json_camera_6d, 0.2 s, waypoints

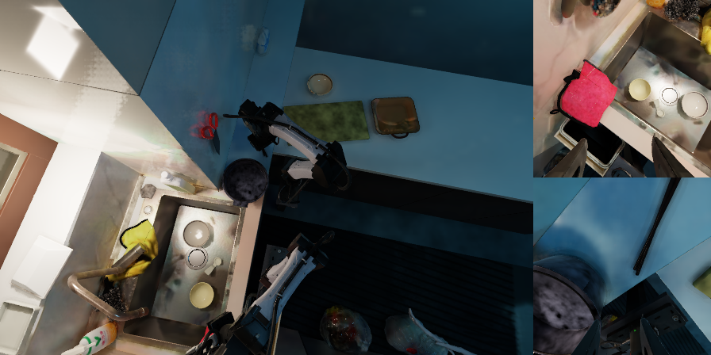R -22 -128 1013, -11 25 96, 78 -58 24, 34. L -147 460 733, -53 44 73, -41 -88 23, 57. Camera 1088, 0 -27 -96
{"right": {"position": [-0.022, -0.128, 1.013], "rotation": [-0.616, -0.776, 0.136, 0.781, -0.578, 0.238], "gripper": 0.034}, "left": {"position": [-0.147, 0.460, 0.733], "rotation": [-0.745, 0.178, -0.643, -0.411, -0.881, 0.233], "gripper": 0.057}}

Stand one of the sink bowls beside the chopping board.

{"right": {"position": [-0.018, -0.086, 1.008], "rotation": [-0.725, -0.668, 0.166, 0.685, -0.673, 0.279], "gripper": 0.034}, "left": {"position": [-0.147, 0.460, 0.733], "rotation": [-0.747, 0.173, -0.642, -0.401, -0.887, 0.228], "gripper": 0.058}}
